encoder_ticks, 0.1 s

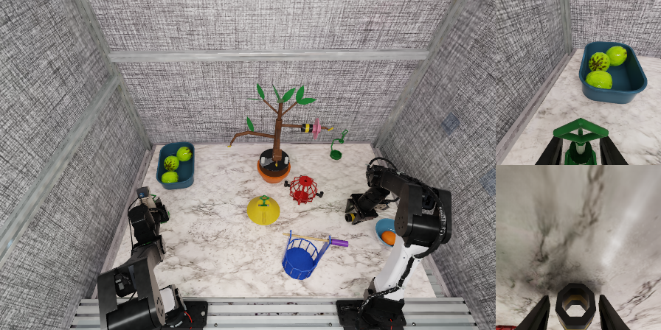R joints -13 114 75 -57 -13 65, 329 -339 18, -5 25 -97, -98 -19 1, 50. L joints 22 72 18 35 6 2, 339 422 129, 91 26 -33, 27 -96 0, 35. Camera -123 70 887, 64 0 -77, 0 -100 -1
1904,3345,2901,1394,1896,2793,50,2300,2872,2251,2447,2112,2072,35

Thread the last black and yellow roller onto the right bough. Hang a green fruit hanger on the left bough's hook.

1903,3347,2898,1393,1893,2793,51,2300,2872,2251,2447,2112,2072,34
